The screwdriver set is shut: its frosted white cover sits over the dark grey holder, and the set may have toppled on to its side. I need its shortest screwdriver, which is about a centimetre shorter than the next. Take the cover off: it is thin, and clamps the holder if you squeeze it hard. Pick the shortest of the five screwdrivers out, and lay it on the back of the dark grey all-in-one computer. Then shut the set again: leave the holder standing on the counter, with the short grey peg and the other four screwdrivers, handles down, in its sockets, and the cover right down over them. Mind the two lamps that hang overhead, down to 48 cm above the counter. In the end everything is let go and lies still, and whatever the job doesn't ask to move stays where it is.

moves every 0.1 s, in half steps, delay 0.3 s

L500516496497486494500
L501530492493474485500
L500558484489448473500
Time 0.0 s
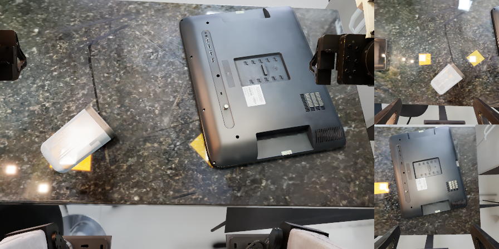C568 R572603317502588548600497501095 L430608317497590544600500506095

L498572478488428463500
L499580474488414459500
L496578476488408457500
L494578477489402455500
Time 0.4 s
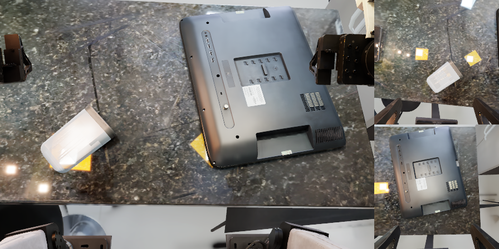C568 R572603317502588548600497501095 L430615315499592538598493519095

L496578479489402453500
L500578480489402451500
L502578480489402451500
L504578480489402451500
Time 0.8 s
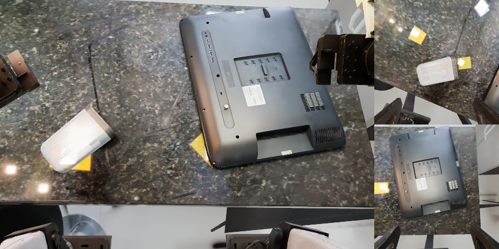C568 R572603317502588548600497501095 L429630311503596528578480560095

L504578480489402451500
L506578483487402450500
L506578484487402452500
L506578484487402450500
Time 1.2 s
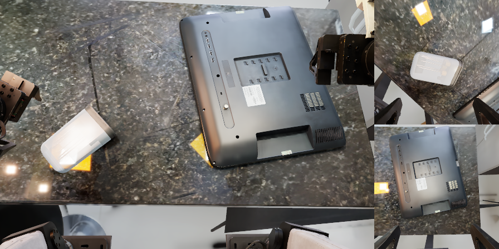C568 R572603317502588548600497501095 L429645307513596523536474590095

L506580484485404450500
L506574484487410452500
L507568489486418456500
L507558493488430461500
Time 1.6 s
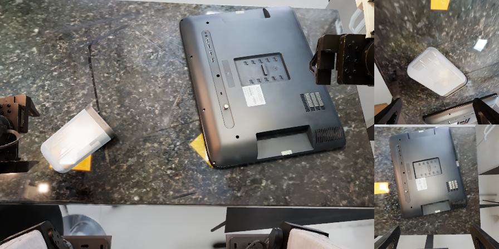C568 R572603317502588548600497501095 L428659303523594524485479597095

L505548494490440465500
L505536494491452471500
L507528493493462475500
L509516495494474483500
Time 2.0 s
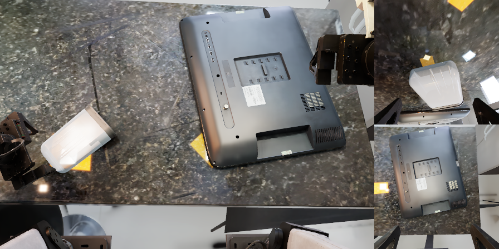C568 R572603317502588548600497501095 L428671300530591528446492584095

L511510493495484487500
L511504491495490489500
L513504489495494489500
L513504487495496489500
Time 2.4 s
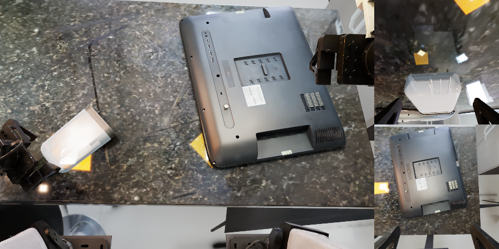C568 R572603317502588548600497501095 L427675300532589533432498573095

L514504485493496489500
L512504485493496491500
L509502487495498493500
L507502489494500495500
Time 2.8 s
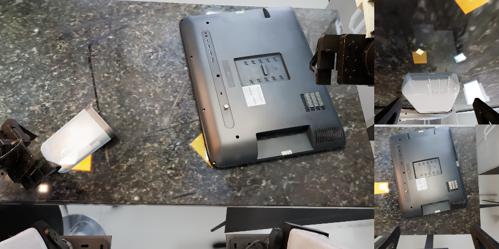C568 R572603317502588548600497501095 L427675301533588534430498572095

L505502492
L502500496
hold
hold
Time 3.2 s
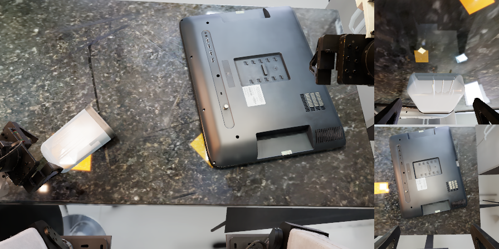C568 R572603317502588548600497501095 L429675299535588532430502571095

hold
L498498504
L498498504
L498498504
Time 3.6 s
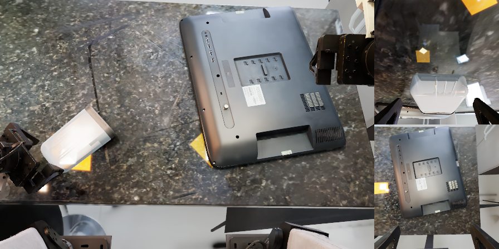C568 R572603317502588548600497501095 L429676298536588531430503571095

L498498504
L498498504
L498498504
L498498504
L498498504
L498498504
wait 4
L500506500
L500512500
L500522500
L502534498
L506542497
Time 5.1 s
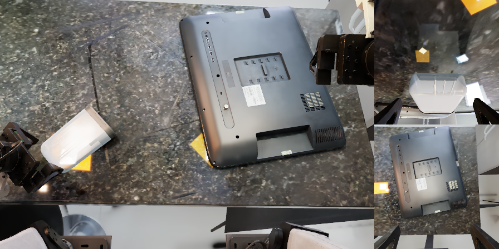C568 R572603317502588548600497501095 L429675299535588532430503571095

L510544497
L512534503
L513526507
L515518512
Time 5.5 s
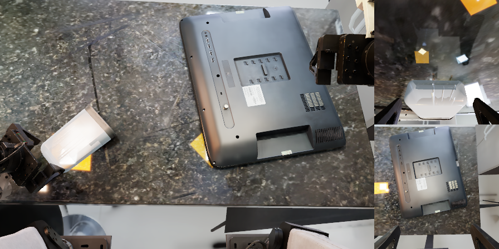C568 R572603317502588548600497501095 L429679299535588531430503571095

L517514510
L516514506498494500500
L516514504498492500500
L514514501496492500500
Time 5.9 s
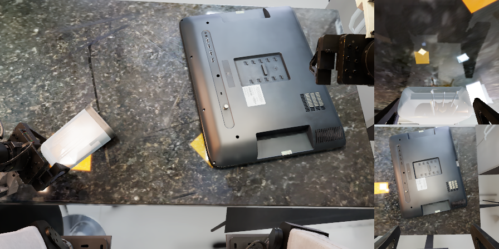C568 R572603317502588548600497501095 L431682302535588532431501573095

L516512504496494500500
L510510501496494500500
L506510497496494500500
L503510492496494500500
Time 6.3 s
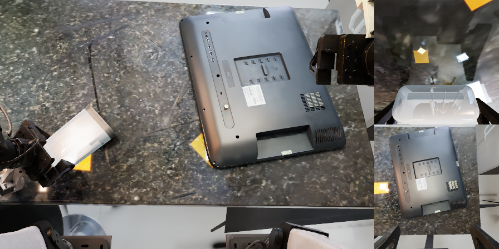C568 R572603317502588548600497501095 L433683304535588533431501572095

L503510492
L503510492
L503510492
L503508492
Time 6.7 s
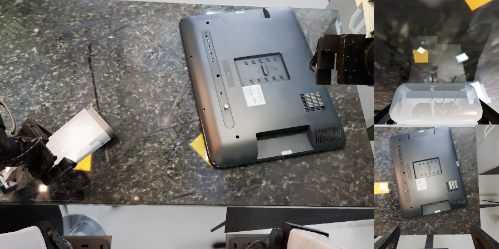C568 R572603317502588548600497501095 L433683304535588533430501571095

L503506494
L500502496
hold
hold
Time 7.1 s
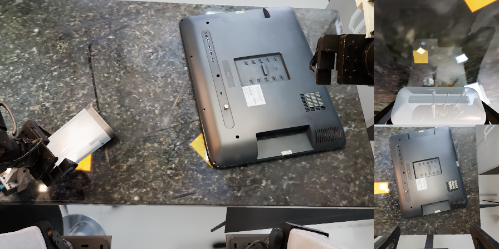C568 R572603317502588548600497501095 L434684304535588532429502570095

L500500498500500500460
L500500498500500500460
L500500498500500500460
L500500498500500500460
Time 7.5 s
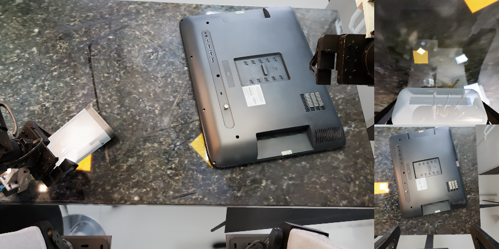C568 R572603317502588548600497501095 L434684304534588532429502570092

L500500498500502500460
L500496500496502504490
L500490502493502505490
L497482506487504513490
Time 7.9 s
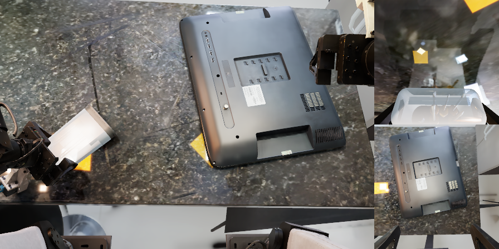C568 R572603317502588548600497501095 L434684304534588532429502570089

L495474508482508518490
L490468517477514524490
L484466522475518528490
L481466528475522528490
L479468530477526530490
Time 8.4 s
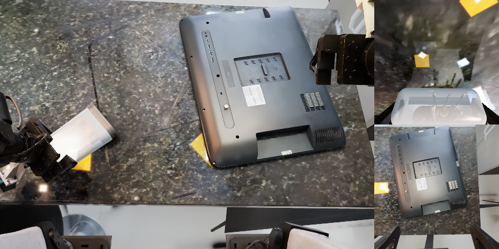C568 R572603317502588548600497501095 L434682304530592526432501573089

L481470528479532528490
L481472530481536528490
L483474530483538528490
L483474530483540530490
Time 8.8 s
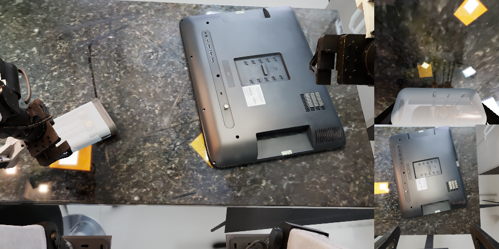C568 R572603317502588548600497501095 L432677310520597513441501580089

L485474533485542531490
L485476533487544531490
L485478533487544531490
L487478533489544531490
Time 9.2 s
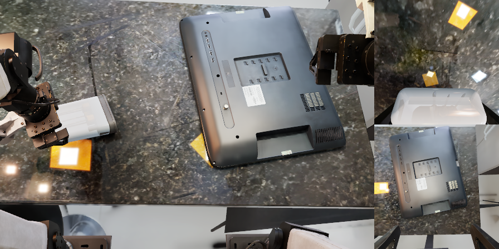C568 R572603317502588548600497501095 L431673316510599504456501590089

L489478533491546533490
L489478533493546533490
L489478533493546533490
L488480535492546535490
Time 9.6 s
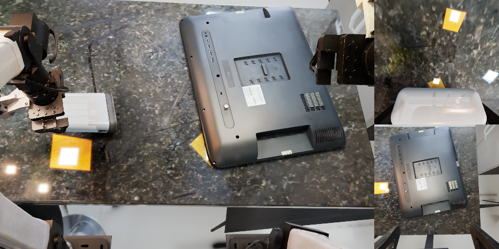C568 R572603317502588548600497501095 L432670323499600500475500597089

L490478535494546536490
L492478535498546536490
L492478535500546536490
L494478536500546536490
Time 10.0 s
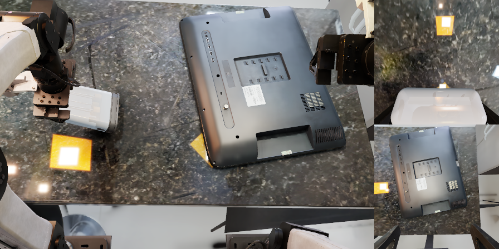C568 R572603317502588548600497501095 L434667329488599501497499600089

L498478540504546535490
L502478542506546535490
L504478543509546533490
L506476543511546533490
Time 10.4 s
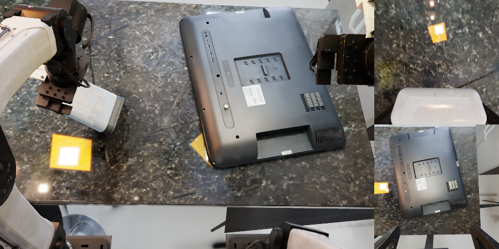C568 R572603317502588548600497501095 L436664332477597505519499598089

L508476539515546532490
L510474535517546532490
R482514498506492503500 L513472529519546530490
R464526498509484507500 L515472528519546530490
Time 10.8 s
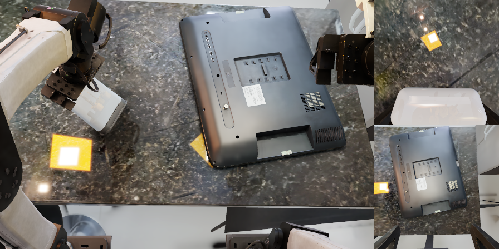C568 R572603317502588548600497501095 L440662337469594514541500591089

R430548497521470514488 L517472526519544528490
R399550502534458518488 L520472524521544526490
R383556506544450523485 L522470522524544525490
R378548516550448525491 L524470519526544525490
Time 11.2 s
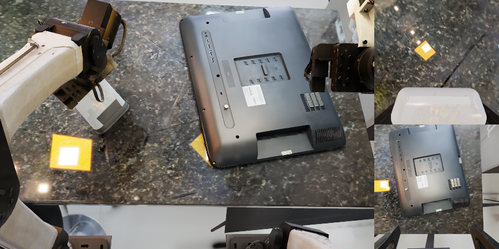C568 R570608316500589546600499503092 L444659340464589528560499580089

R379544524552446525487 L527470515526544523490
R377540528553446528492 L529470513528544523490
R375538527553446528488 L529470509530542521490
R375534525555446530492 L530468505532542521490
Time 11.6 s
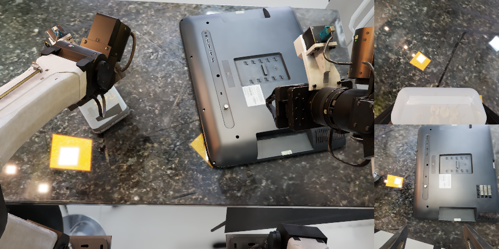C568 R554624313479582554596508525073 L448657340463582543576499565089

R373528523557446530487 L528470501532540519490
R373526521557448532491 L528472497534538518490
R371520519557448534487 L527474495537534516490
R371516519559448536492 L525476491537530516490
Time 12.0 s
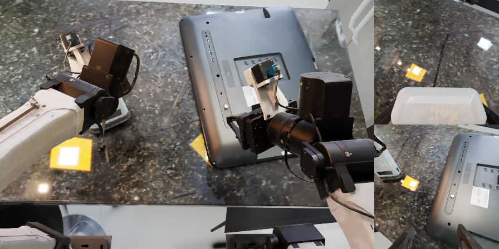C568 R535640313455569557585512551058 L453655338468573560587499549089

R381508520557452536490 L521478492535524514490
R389498519555456536494 L519478492533518513490
R403474520555462534492 L517480496527514511490
R413456521555466534495 L515482495525510509490
